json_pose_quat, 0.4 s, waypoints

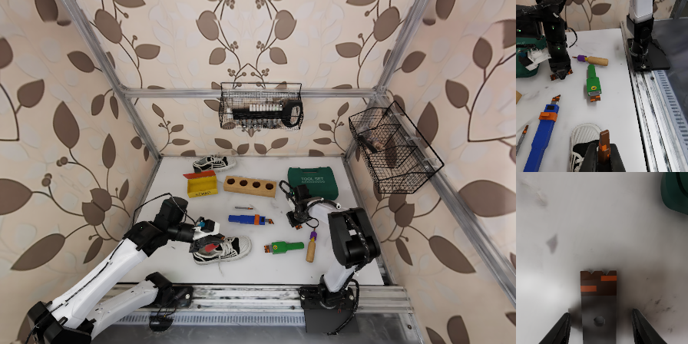R 321 -221 15, 26 10 -96, 39 -92 1, 54. L 139 80 236, 1 -87 -50, -100 3 -7, 8. Camera -123 -57 912, 63 1 -77, 1 -100 -1
{"right": {"position": [0.321, -0.221, 0.015], "rotation": [0.023, -0.970, -0.200, -0.137], "gripper": 0.054}, "left": {"position": [0.139, 0.080, 0.236], "rotation": [0.338, 0.589, -0.633, 0.372], "gripper": 0.008}}

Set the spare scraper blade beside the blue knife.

{"right": {"position": [0.318, -0.221, 0.007], "rotation": [0.026, -0.971, -0.204, -0.125], "gripper": 0.011}, "left": {"position": [0.139, 0.081, 0.235], "rotation": [0.336, 0.589, -0.632, 0.376], "gripper": 0.000}}
